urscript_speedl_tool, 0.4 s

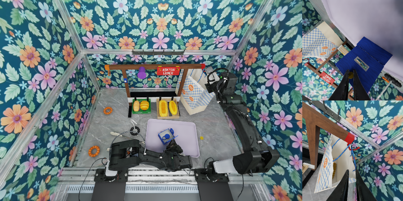R 371 502 577, 9 29 95, 83 -55 9, 18. L 150 795 301, 17 41 90, -70 69 -18, 11. Camera 901, 1 78 63, 100 -1 0

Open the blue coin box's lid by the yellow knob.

speedl(in_tool([0.000, 0.000, 0.000, 0.00, 0.00, 0.00]), a=5) # right
rq_move(207) # right
speedl(in_tool([0.000, -0.001, 0.000, 0.02, 0.01, 0.00]), a=5) # left
rq_move(239) # left
